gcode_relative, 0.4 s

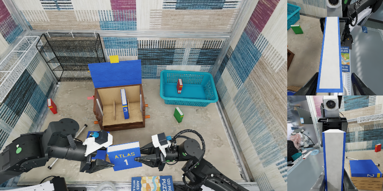R 85 -44 286, -7 99 14, 98 9 -17, 25. L 73 47 313, 1 -83 -56, -98 -10 14, 56. Camera -115 -61 876, 63 -1 -78, -2 -100 0

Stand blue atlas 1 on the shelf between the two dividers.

T1 G91 G1 X0.0 Y0.0 Z0.0 A0.0 B0.0 C0.0 S0.0
T2 G91 G1 X1.1 Y0.6 Z0.2 A0.1 B-0.1 C0.0 S56.1
